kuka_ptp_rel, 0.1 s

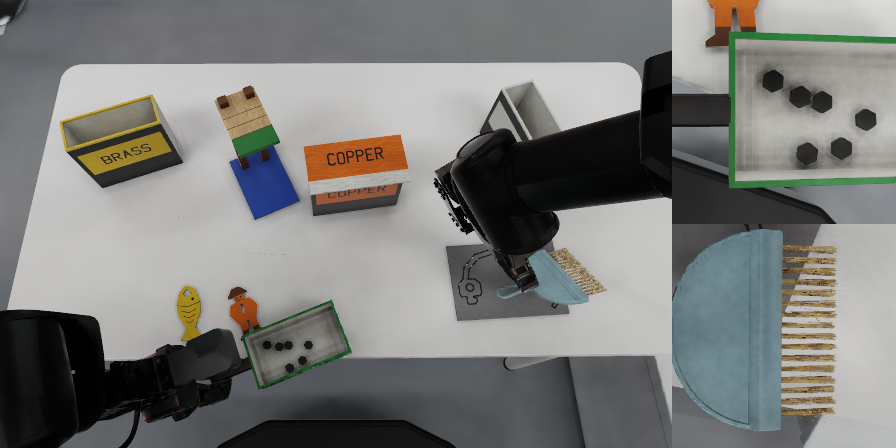R joints -111 -18 150 -99 144 -35 -66, 350 -288 85, -36 -48 -80, -82 -25 52, 21. L joints -17 76 -48 -152 53 68 4, 211 176 57, 16 -30 -94, -93 -37 -4, 18. Camera 145 8 848, 37 -1 -93, 0 -100 1

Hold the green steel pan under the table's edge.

R: PTP_REL {A1 1.70, A2 -1.36, A3 -0.37, A4 4.11, A5 -2.03, A6 -3.16, A7 1.33}
R: GRIP(6.8)
L: PTP_REL {A1 -2.23, A2 1.33, A3 -0.79, A4 3.38, A5 -5.40, A6 -3.01, A7 -8.24}
L: GRIP(3.0)
